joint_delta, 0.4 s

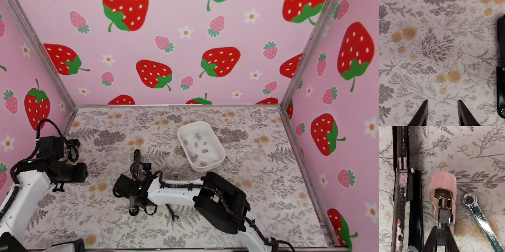R joints 68 123 89 -38 20 63, 233 109 41, 43 14 -89, 5 -99 -13, 12. L joints 10 69 53 -50 3 9, 270 343 142, 41 0 -91, 1 -100 0, 39. Camera -121 -59 885, 64 0 -77, -1 -100 0

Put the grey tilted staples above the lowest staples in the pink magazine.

R498494489505500502496 L500500500500500500501
